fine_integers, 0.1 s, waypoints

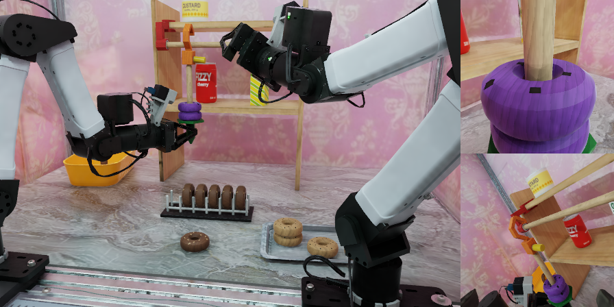R 282 -85 355, 77 61 17, 61 -63 -49, 95. L 393 58 173, 68 -73 -1, -73 -68 0, 20. Camera -508 -185 358, 96 15 -25, 16 -99 0
28166,-8491,35543,-16005,-1200,-15894,9520,39334,5787,17296,17425,-7636,17332,1982

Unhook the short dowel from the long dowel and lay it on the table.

28170,-8500,35649,-16064,-1081,-15925,9520,36552,8815,13278,19409,-7687,15114,828
